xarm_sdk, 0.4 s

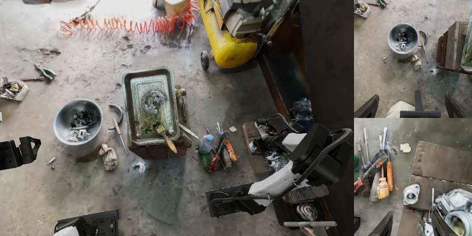R 227 -503 221, 28 1 -96, 16 -99 4, 50. L 275 338 643, 48 1 -88, 0 -100 -1, 92. Camera 109 -66 1156, 31 -6 -95, -18 -98 0
right.set_servo_cartesian([227.0, -502.7, 221.1, 177.4, -16.3, 10.2])
right.set_gripper_position(466)
left.set_servo_cartesian([274.5, 338.2, 642.6, -179.3, -28.7, -0.2])
left.set_gripper_position(850)

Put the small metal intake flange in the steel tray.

right.set_servo_cartesian([226.8, -508.1, 185.4, 180.8, -17.4, 6.1])
right.set_gripper_position(463)
left.set_servo_cartesian([274.6, 338.1, 642.8, -179.3, -28.8, -0.2])
